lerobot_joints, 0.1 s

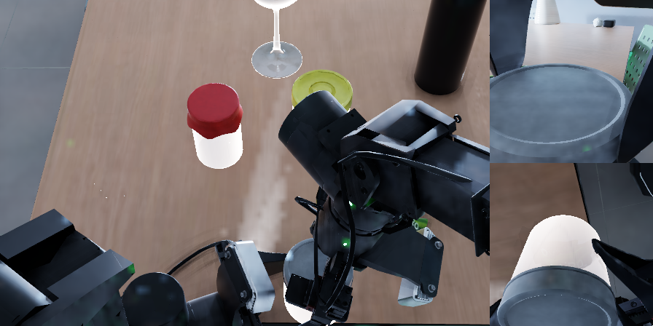R joints 39 112 90 -57 -6 146, 313 -28 80, 7 20 -98, -96 28 -1, 73. L joints -35 131 37 92 33 3, 312 -23 36, 39 -92 -3, -92 -39 -2, 69. Camera -1 5 705, 58 6 -81, 4 -100 -5
{"right_j1.pos": 38.7, "right_j2.pos": 111.6, "right_j3.pos": 90.4, "right_j4.pos": -56.8, "right_j5.pos": -6.1, "right_j6.pos": 145.5, "right_grip.pos": 84, "left_j1.pos": -35.0, "left_j2.pos": 131.2, "left_j3.pos": 37.1, "left_j4.pos": 92.5, "left_j5.pos": 33.4, "left_j6.pos": 3.3, "left_grip.pos": 80}

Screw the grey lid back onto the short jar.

{"right_j1.pos": 38.6, "right_j2.pos": 111.7, "right_j3.pos": 90.6, "right_j4.pos": -56.8, "right_j5.pos": -6.1, "right_j6.pos": 145.3, "right_grip.pos": 37, "left_j1.pos": -35.3, "left_j2.pos": 131.0, "left_j3.pos": 37.0, "left_j4.pos": 91.8, "left_j5.pos": 30.5, "left_j6.pos": 3.3, "left_grip.pos": 33}
